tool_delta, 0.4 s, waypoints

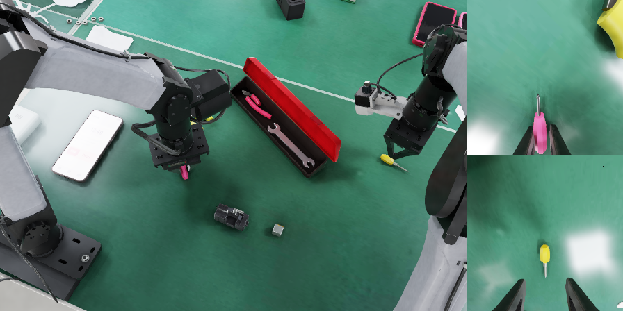R 331 634 400, 0 100 -1, 59 1 80, 42. L -89 682 376, 2 100 0, 96 -2 29, 17. Camera 696, 1 86 51, 100 -2 0

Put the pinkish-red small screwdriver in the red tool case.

R500500500500500500501 L501499487500500500483
